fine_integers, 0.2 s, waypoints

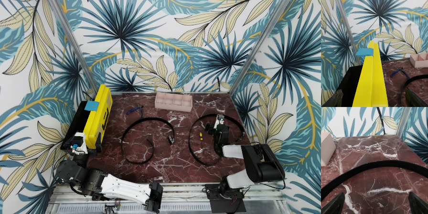R 381 -328 88, 90 -24 -37, -23 -97 8, 93. L 189 372 312, 100 0 1, 1 -98 -19, 89. Camera -103 68 891, 61 -3 -79, -1 -100 2
38148,-32836,8764,24407,-2218,16364,9280,18894,37247,31246,-21137,1946,-21285,8875

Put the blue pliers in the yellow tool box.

38156,-32837,8786,24402,-2224,16376,9280,18820,37580,33165,-21464,750,-20970,8974
